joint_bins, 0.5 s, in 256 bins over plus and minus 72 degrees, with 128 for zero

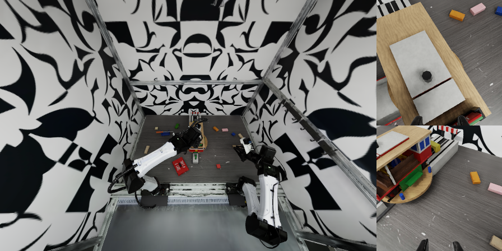R joints -22 33 40 -48 -47 -31, 214 -260 241, 75 48 -46, 53 -85 0, 20. L joints -52 82 78 -41 -16 -16, 277 17 259, 61 -37 -70, -51 -86 1, 30. Camera -116 79 904, 62 -1 -78, -1 -100 1

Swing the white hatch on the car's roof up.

128 128 128 128 128 128 57 129 129 126 130 128 129 84
